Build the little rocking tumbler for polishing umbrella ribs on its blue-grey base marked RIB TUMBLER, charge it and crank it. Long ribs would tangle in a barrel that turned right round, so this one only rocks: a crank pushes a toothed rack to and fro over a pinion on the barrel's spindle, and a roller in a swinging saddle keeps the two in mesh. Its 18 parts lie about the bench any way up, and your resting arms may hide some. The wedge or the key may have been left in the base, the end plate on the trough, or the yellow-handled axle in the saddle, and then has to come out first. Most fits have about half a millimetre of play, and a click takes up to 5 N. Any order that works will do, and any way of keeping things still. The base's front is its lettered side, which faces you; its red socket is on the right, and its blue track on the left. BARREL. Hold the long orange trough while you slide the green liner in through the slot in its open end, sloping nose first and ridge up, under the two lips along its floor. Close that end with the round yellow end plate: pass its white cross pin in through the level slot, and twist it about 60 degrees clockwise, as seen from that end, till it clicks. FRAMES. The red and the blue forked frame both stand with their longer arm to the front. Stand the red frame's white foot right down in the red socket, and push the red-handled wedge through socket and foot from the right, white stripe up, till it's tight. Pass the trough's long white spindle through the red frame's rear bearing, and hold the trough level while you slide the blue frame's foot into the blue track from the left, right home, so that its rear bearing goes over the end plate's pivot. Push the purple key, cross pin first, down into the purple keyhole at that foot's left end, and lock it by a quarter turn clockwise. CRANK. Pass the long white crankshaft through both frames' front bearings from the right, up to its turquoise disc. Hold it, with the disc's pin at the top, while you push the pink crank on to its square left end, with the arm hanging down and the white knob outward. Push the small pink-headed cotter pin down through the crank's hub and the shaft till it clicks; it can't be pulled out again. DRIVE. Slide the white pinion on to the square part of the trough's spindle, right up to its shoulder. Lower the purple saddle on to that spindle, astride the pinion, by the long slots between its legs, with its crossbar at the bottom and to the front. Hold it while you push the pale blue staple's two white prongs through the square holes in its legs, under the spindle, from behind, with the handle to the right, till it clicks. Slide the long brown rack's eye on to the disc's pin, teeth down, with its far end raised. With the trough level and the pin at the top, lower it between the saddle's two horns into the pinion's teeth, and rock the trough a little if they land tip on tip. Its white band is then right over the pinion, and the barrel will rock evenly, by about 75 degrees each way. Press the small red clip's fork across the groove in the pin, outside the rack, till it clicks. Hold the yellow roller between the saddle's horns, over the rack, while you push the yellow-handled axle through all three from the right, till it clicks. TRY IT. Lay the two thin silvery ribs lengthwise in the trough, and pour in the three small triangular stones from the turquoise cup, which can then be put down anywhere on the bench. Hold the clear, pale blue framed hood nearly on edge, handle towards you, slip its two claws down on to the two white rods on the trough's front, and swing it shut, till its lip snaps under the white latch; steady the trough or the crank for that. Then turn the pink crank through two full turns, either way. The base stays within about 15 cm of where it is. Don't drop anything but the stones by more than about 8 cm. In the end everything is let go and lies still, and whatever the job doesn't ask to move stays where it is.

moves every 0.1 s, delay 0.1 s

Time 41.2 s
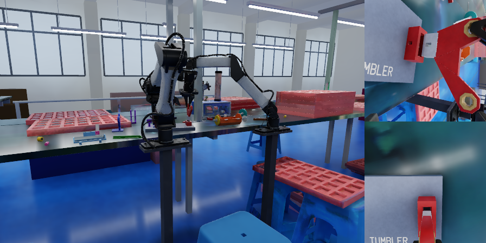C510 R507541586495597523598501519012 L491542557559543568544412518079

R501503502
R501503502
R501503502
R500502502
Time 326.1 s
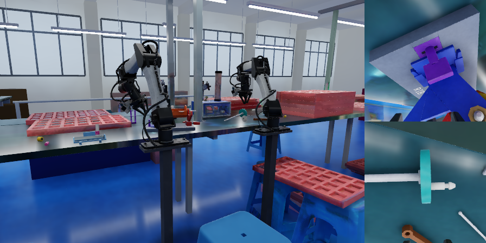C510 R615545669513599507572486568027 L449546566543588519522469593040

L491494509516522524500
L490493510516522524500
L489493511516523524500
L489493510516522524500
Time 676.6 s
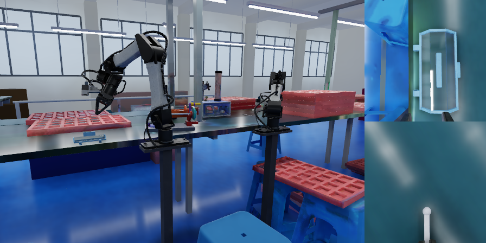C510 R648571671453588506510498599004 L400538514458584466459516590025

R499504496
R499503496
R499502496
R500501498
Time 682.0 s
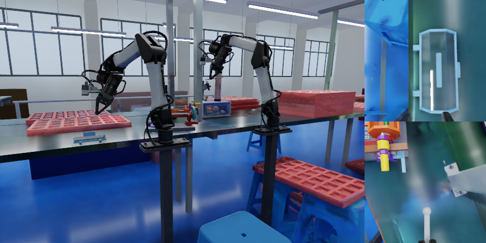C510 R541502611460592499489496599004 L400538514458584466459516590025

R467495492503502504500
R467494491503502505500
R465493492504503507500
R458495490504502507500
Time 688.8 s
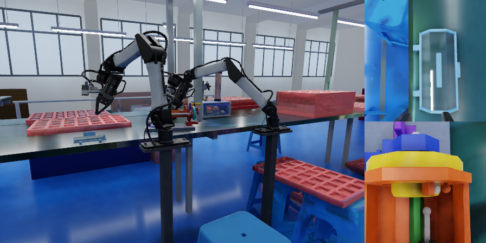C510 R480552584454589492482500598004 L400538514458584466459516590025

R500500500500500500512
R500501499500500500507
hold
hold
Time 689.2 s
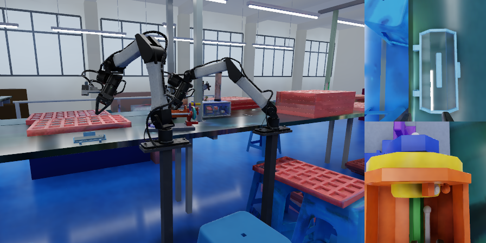C510 R480551584454588492482499598015 L400538514458584466459516590025

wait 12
R505491499500500497500
R509482498499500496500
R509469499499500496500
R507459500
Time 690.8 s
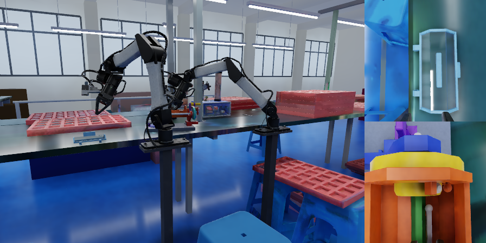C510 R480549584455589492482500598015 L400538514458584466459516590025

R518452507500502498505
R533457513500503497505
R552466515499505494500
R560463520499507495500
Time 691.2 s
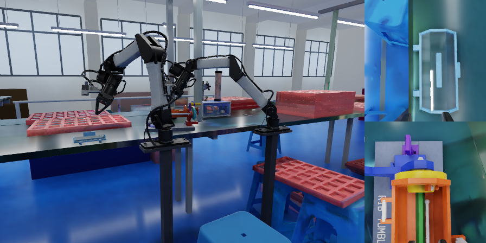C510 R484533584452588493483499599019 L400538514458584466459516590025

R559466522499507496500
R553473520500506497500
R548484516499505496500
R547493515498505495500
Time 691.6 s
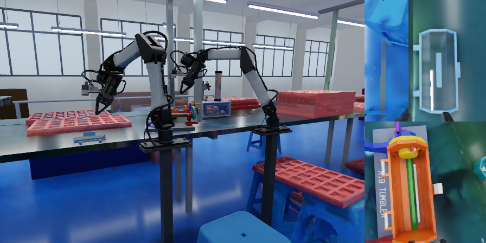C510 R500521591451587497491498600019 L400538514458584466459516590025

R546495518499505495500
R547494519499506496500
R546493520499506497500
R546493521499506497500
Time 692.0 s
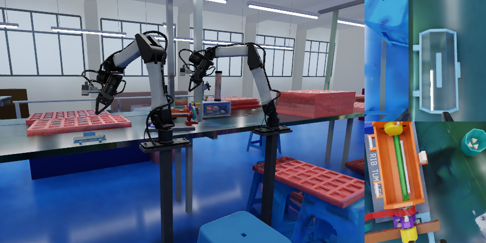C510 R513518597452588501500499600019 L400538514458584466459516590025

R545495521499505497500
R545498521499505497500
R546501519498505496500
R545501518498505497500
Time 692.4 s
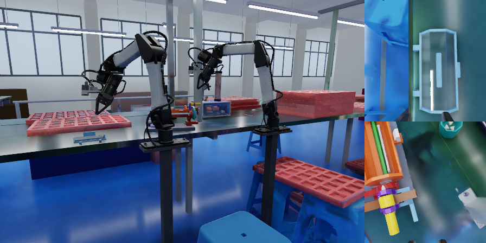C510 R525516605452588507510497599019 L400538514458584466459516590025

R544501518498506497500
R545502517498506497500
R544502516497506497500
R545504516497506497500
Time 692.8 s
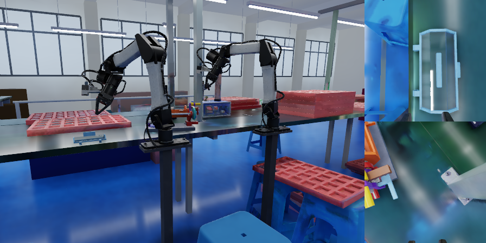C510 R538515613454588513521497598019 L400538514458584466459516590025

R545504515497506497500
R544505514497506497500
R543505514497507498500
R543505514496507498500
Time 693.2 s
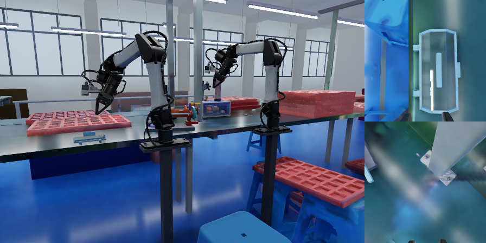C510 R552515620456588519532496595019 L400538514458584466459516590025

R543505514496507498500
R542504515496507498500
R541505514496507498500
R540505514496507498500
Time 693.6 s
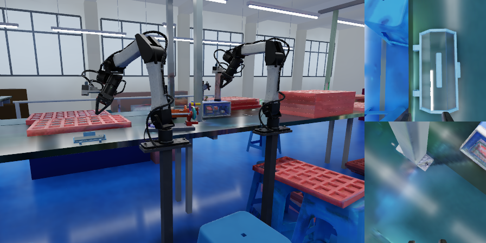C510 R565515628459588524544496589019 L400538514458584466459516590025

R540506515496507499500
R540505515496507499500
R539505515495507499500
R538505516495507499500
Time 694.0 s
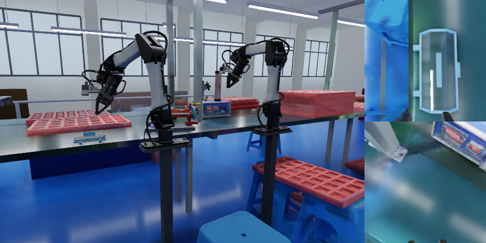C510 R578515636463588530556496583019 L400538514458584466459516590025

R536504518495507499500
R535504521496507500500
R534504525496507500500
R534504526496506500500
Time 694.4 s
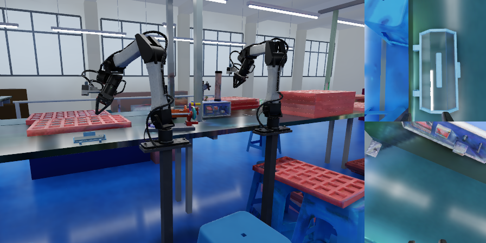C510 R590516643467588534566496575019 L400538514458584466459516590025

R534504528497506500500
R535505527497506500500
R535507526497506501500
R535508527497506501500
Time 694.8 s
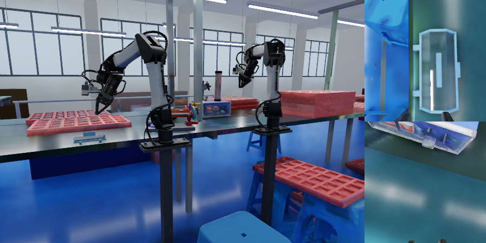C510 R602516652471588538574495567019 L400538514458584466459516590025

R534510528497505501500
R533511530498505501500
R533513531498505501500
R532515532499504501500
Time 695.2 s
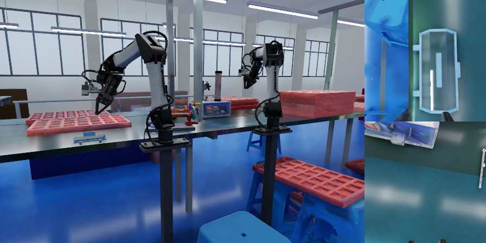C510 R613519660475589539580496560019 L400538514458584466459516590025

R531517535500504501500
R530519537500504501500
R527521540501503501500
R526524541502503501500
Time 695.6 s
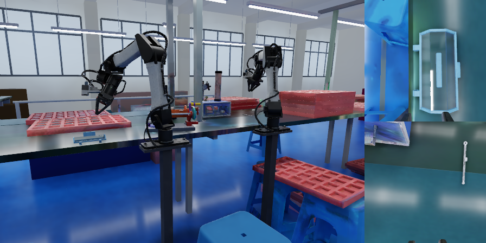C510 R622524669478589539584497554019 L400538514458584466459516590025

R525526540502503501500
R525528539501503501500
R524528537
R522527533501502501500
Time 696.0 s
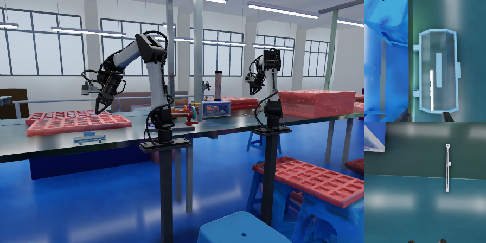C510 R628532679480589540587497550019 L400538514458584466459516590025

R517521525
R513519521501501501500
R511518520
R510519519
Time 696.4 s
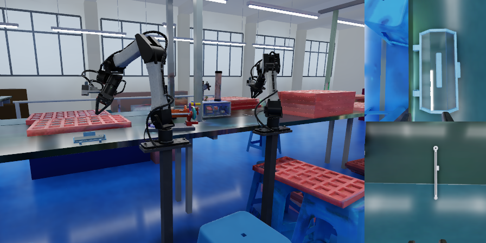C510 R631537683481589541587497548019 L400538514458584466459516590025

R510519518501501501500
R510517514
R508515512
R506516511499500501500
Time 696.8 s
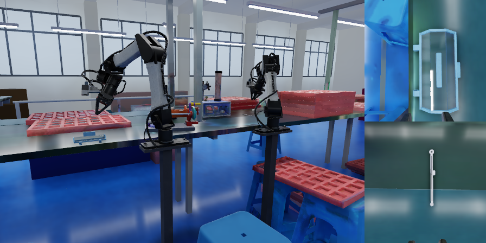C510 R632539686481589542587496548019 L400538514458584466459516590025

R505520509
R504523509497500501500
R503520508
R503517508
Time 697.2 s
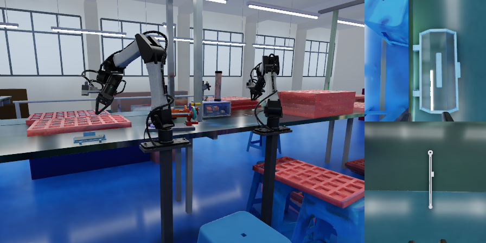C510 R632542687481589542587496548019 L400538514458584466459516590025

R503514507
R504514506
R504514506
R503515506
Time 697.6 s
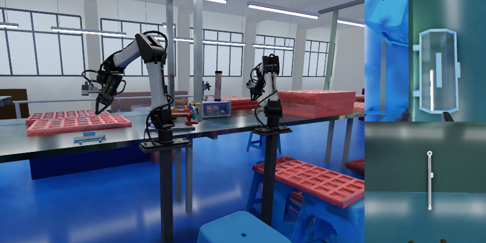C510 R632542688481589542587496548019 L400538514458584466459516590025

R503512505
R502505503
R502498503
R502495502
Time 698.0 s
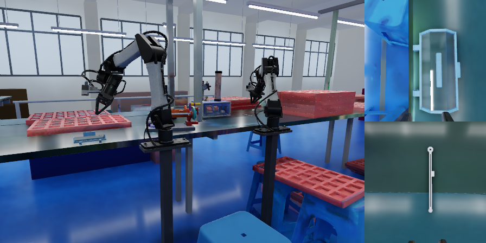C510 R632546689481590540587497548019 L400538514458584466459516590025

R502497501
hold
hold
hold
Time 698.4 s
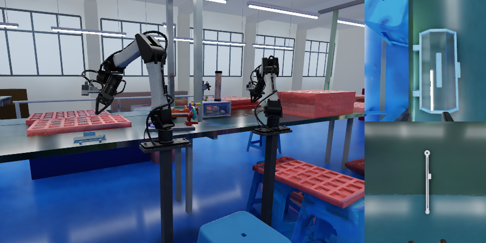C510 R633545689481589541588497548019 L400538514458584466459516590025

R499501499
R498501499
R499501499
R499501499
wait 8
R497508506
R495516513500501500500
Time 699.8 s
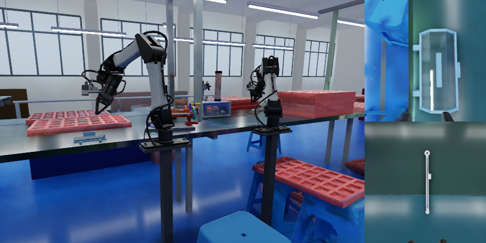C510 R633545689480589541588497548019 L400538514458584466459516590025

R492523518499501501500
R491526521
R489523523500502500500
R486520523
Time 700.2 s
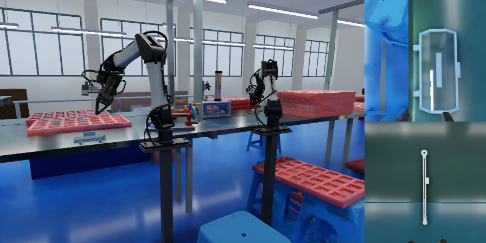C510 R633555694479590538588500547019 L400538514458584466459516590025

R486519523501501500500
R488520523
R491521524
R491521521
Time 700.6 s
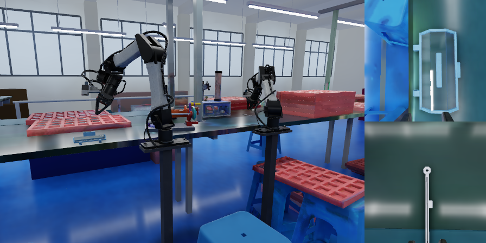C510 R629562700478590538588501548019 L400538514458584466459516590025

R492515516
R493513512
R494511509
R495510509
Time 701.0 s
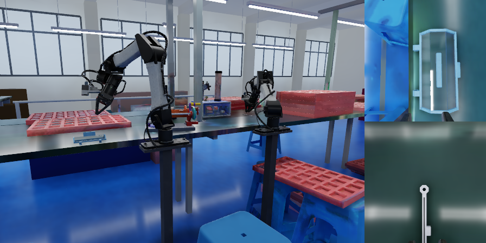C510 R627566705478589539588501548019 L400538514458584466459516590025

R495510506
R495510503
R495510501
R495511501
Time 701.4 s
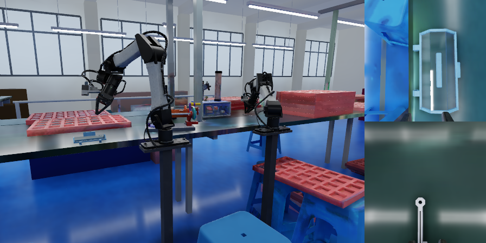C510 R627569707478589539588501548019 L400538514458584466459516590025

R495510502
R496510502
R496508502
R497506502
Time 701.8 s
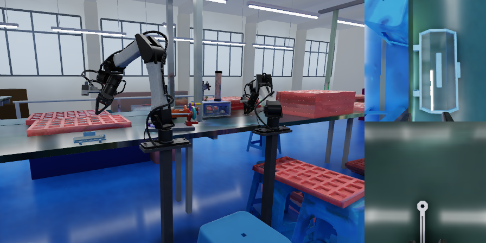C510 R626571707477589539588501548019 L400538514458584466459516590025

R497504502
R497503501
R497503501
R498503501
R498503501
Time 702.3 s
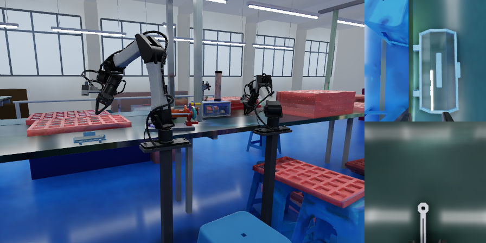C510 R626572707478590539588501548019 L400538514458584466459516590025

R498503501
R499502501
hold
R502500501
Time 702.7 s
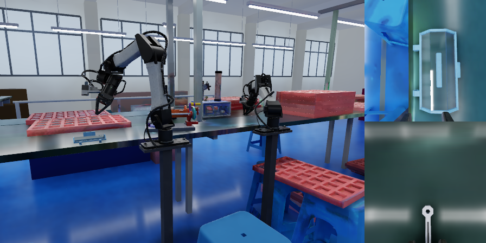C510 R625572707480590538588500547019 L400538514458584466459516590025

R502500501
R502499501
R502499501
R502499501
hold
hold
R499500501
R499501501
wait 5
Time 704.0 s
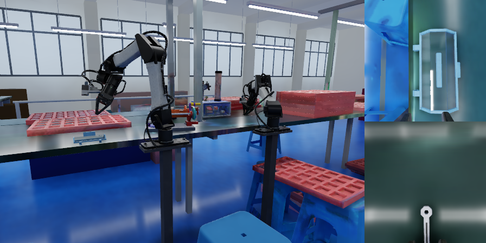C510 R625572708480590539588500547019 L400538514458584466459516590025

R499502500
R500502499
R500502499
R500503498
R499502498
R499503498
R499503498
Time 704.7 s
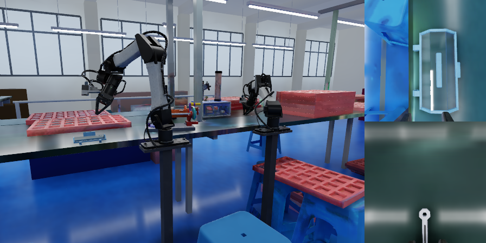C510 R625572708480590539588499547019 L400538514458584466459516590025

R500503498
R500502498
R500502498
R499502498
R499501498
R500501498
R500501498
R500501498499499500495
R500501498499499500495
R500501498499499500494
R499501498499499500494
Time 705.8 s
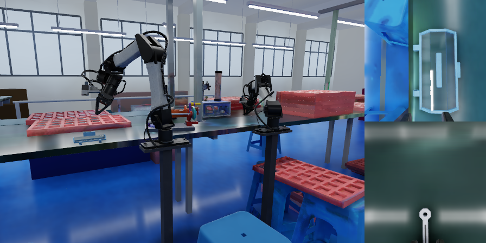C510 R625572708480590539588499547014 L400538514458584466459516590025

R499501498499499500495
R499501498499499500495
R499501499500499500495
R500501499499499500495
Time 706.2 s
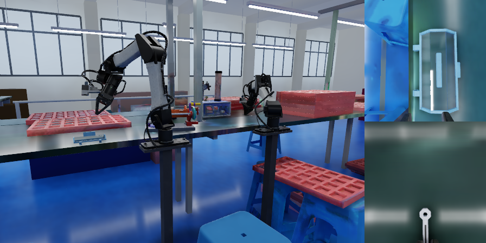C510 R625572708480590539588499547004 L400538514458584466459516590025

hold
hold
hold
R499501498500500500507
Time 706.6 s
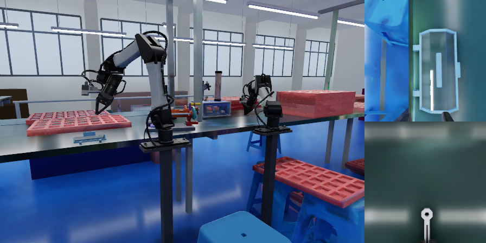C510 R625572708480590539588499547003 L400538514458584466459516590025

R499501498
R499501498
R500501498
R500501498
R500501498
R500501498
R500501498
R500501498
R499494496498500501500
R499488494
R496476491498499501500
R493465491500498500500
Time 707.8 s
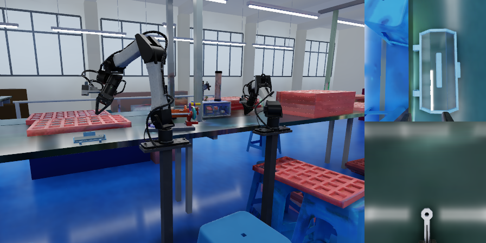C510 R625572707480591537588500547004 L400538514458584466459516590025

R488447484501497500500
R484430477502496500500
R485431482504497500500
R483419483508496500500
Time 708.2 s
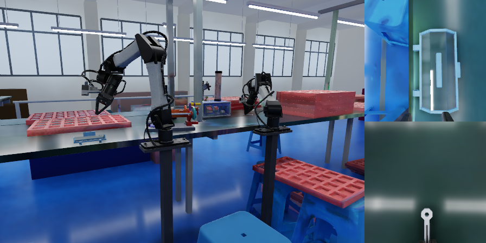C510 R622566700479593530587504549004 L400538514458584466459516590025

R483417479508496501500
R481419466506495501500
R485433475506496501500
R483432471507496501500
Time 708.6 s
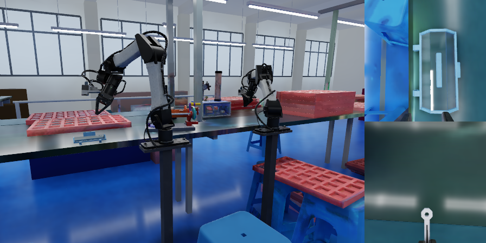C510 R619550692478593531585503552004 L400538514458584466459516590025

R481434467507495501500
R477433455505494502500
R481440467506495502500
R477440465508495502500
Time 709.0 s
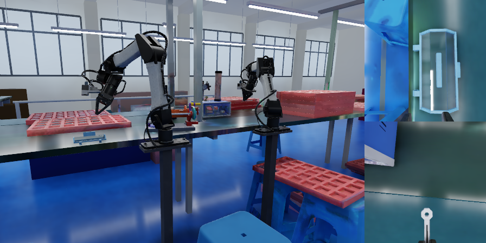C510 R614537682477592530583503556004 L400538514458584466459516590025

R474446459507494502500
R471453453505493502500
R470451456506492502500
R473453460507493502500
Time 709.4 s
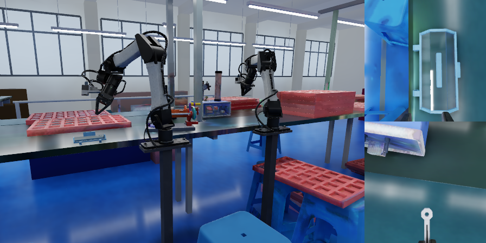C510 R607528671475592529579502561004 L400538514458584466459516590025

R474461459506493502500
R473467458506493502500
R472469458506492503500
R471469459506492503500
